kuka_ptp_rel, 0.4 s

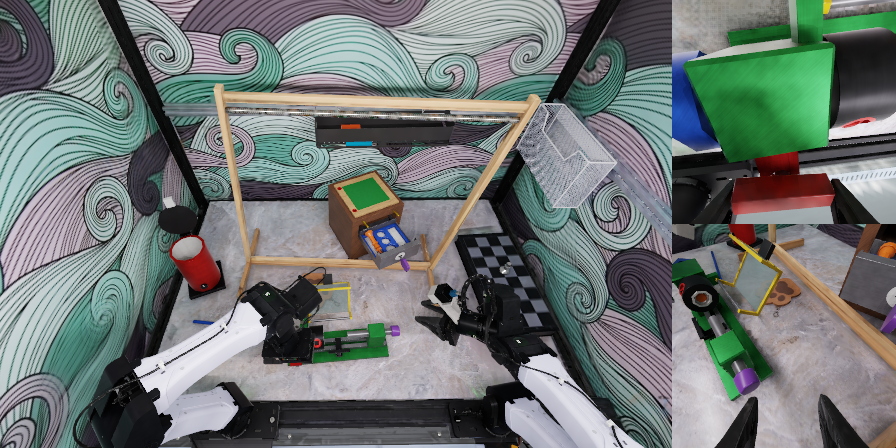R joints 8 44 19 -12 -44 -28, 213 -151 149, 46 78 -43, 86 -51 0, 40. L joints -43 68 51 -71 8 -42, 111 163 118, -8 -12 -99, -3 -99 12, 63. Camera -128 68 888, 65 0 -76, -1 -100 0

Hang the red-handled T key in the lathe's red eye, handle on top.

R: PTP_REL {A1 7.74, A2 3.96, A3 4.58, A4 -3.90, A5 5.50, A6 -1.86}
R: GRIP(39.6)
L: PTP_REL {A1 0.63, A2 0.48, A3 0.26, A4 -0.27, A5 0.34, A6 0.83}
L: GRIP(74.0)
